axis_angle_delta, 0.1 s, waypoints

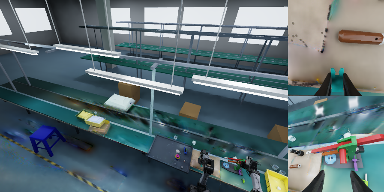R 333 -231 249, 78 7 -62, -10 -97 -23, 49. L 331 175 46, 21 -9 -97, 8 -99 11, 21. Camera -861 589 1754, 80 25 -54, 30 -95 0

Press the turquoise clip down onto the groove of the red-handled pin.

right position: -2.0 1.8 -0.7; rotation: 0.90 0.27 -0.33 4.5; gripper: 5.0
left position: 1.6 -0.7 1.8; rotation: -0.59 -0.67 0.45 9.1; gripper: 0.0
